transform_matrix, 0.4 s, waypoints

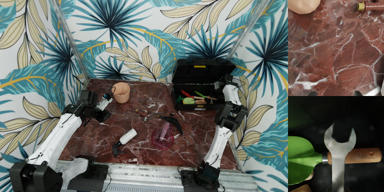R 552 -509 71, 42 -9 -91, -21 -98 0, 13. L 275 244 173, 48 -29 -83, -51 -86 1, 42. Camera -101 20 817, 64 1 -77, 6 -100 3
right matrix: 0.886 -0.205 0.416 0.552 -0.186 -0.979 -0.087 -0.509 0.425 -0.001 -0.905 0.071; gripper: 0.013
left matrix: 0.715 -0.507 0.481 0.275 -0.417 -0.862 -0.288 0.244 0.561 0.006 -0.828 0.173; gripper: 0.042

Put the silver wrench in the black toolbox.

right matrix: 0.898 -0.196 0.394 0.553 -0.181 -0.981 -0.075 -0.503 0.401 -0.004 -0.916 0.048; gripper: 0.000
left matrix: 0.716 -0.508 0.479 0.275 -0.417 -0.861 -0.290 0.244 0.560 0.008 -0.828 0.172
